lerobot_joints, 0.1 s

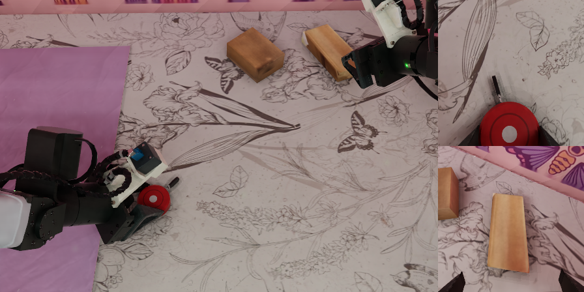R joints 4 125 86 -4 -21 -18, 565 -208 80, 66 39 -64, 51 -86 0, 84. L joints -12 100 34 11 31 37, 322 142 18, 37 -62 -69, -86 -50 -2, 50. Camera -3 -1 703, 53 5 -85, 2 -100 -4
{"right_j1.pos": 3.9, "right_j2.pos": 125.0, "right_j3.pos": 86.0, "right_j4.pos": -3.6, "right_j5.pos": -20.6, "right_j6.pos": -18.5, "right_grip.pos": 91, "left_j1.pos": -12.4, "left_j2.pos": 99.9, "left_j3.pos": 34.4, "left_j4.pos": 11.4, "left_j5.pos": 31.2, "left_j6.pos": 37.4, "left_grip.pos": 55}

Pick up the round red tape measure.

{"right_j1.pos": 3.9, "right_j2.pos": 125.0, "right_j3.pos": 86.0, "right_j4.pos": -3.6, "right_j5.pos": -20.6, "right_j6.pos": -18.5, "right_grip.pos": 90, "left_j1.pos": -12.5, "left_j2.pos": 100.2, "left_j3.pos": 34.6, "left_j4.pos": 11.9, "left_j5.pos": 33.1, "left_j6.pos": 37.6, "left_grip.pos": 10}
